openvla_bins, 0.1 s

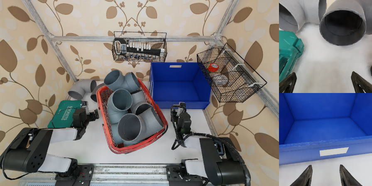R 268 120 795, 15 -51 85, 99 10 -12, 48. L -362 135 833, -13 -33 93, 99 -12 9, 95. Camera 799, -1 -63 -78

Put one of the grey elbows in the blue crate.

123 128 123 124 122 114 99 128 128 128 128 128 128 255
